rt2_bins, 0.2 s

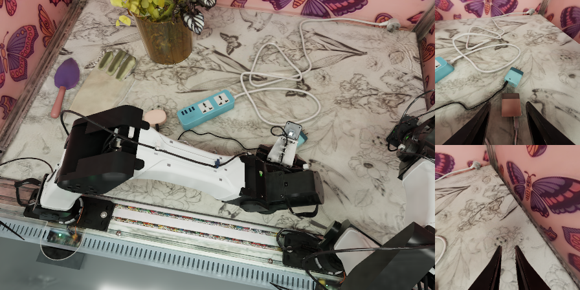R 281 -450 121, 67 -35 -65, -46 -89 0, 24. L 200 -172 69, 80 -23 -56, -26 -97 3, 59. Camera -102 -69 700, 43 7 -90, 17 -98 0

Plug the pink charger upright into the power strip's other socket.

0 128 128 128 128 128 128 188 126 125 124 128 127 129 98
